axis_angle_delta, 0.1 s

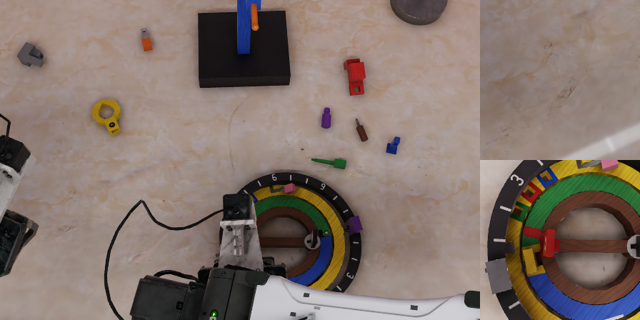R 150 -17 99, 51 -13 -85, 1 -99 15, 26. L 200 283 131, 38 -18 -91, -41 -91 1, 31. Camera -6 -1 845, 39 0 -92, 0 -100 0

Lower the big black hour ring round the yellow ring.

right position: 0.0 0.2 0.1; rotation: 0.62 0.75 0.24 0.1; gripper: 2.6
left position: 0.0 0.0 0.0; gripper: 3.0
